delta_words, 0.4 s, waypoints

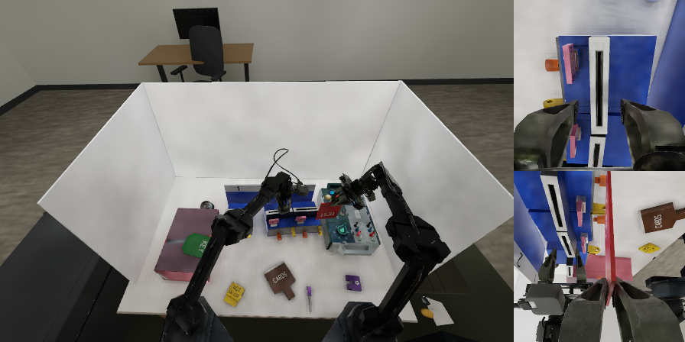R 285 732 515, -64 77 -8, 13 0 -99, 3. L 88 858 581, 1 100 0, -12 0 99, 47. Camera 1010, -2 72 69, 100 3 0

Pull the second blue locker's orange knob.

R right 0 tipaway 0 close 3 L left 1 down 44 tipaway 0 open 1
